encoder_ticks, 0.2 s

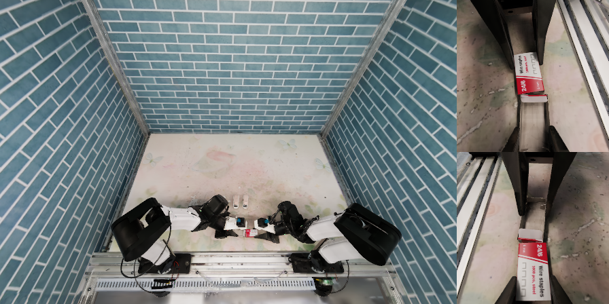R joints 37 82 6 28 -42 -35, 118 -72 14, -1 84 -55, 100 0 -2, 31. L joints -50 87 26 4 33 39, 121 19 22, -11 -70 -70, -99 15 0, 28. Camera -133 65 884, 63 -1 -77, -1 -100 1
2474,2981,2117,2370,1571,1646,31,1482,3034,2344,2097,2419,2487,28

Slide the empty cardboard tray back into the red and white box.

2474,2981,2117,2370,1571,1646,30,1482,3040,2343,2101,2419,2486,28
